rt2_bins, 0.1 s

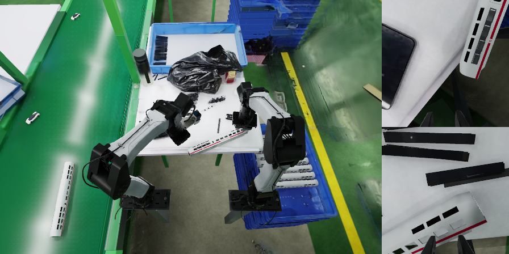R 301 -188 73, -1 1 -100, -14 -99 -1, 24. L 220 84 136, 12 -11 -99, -77 -63 -3, 24. Camera -172 25 921, 49 2 -87, 1 -100 -1

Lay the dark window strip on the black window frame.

0 135 146 127 128 127 128 185 131 146 136 125 125 150 191
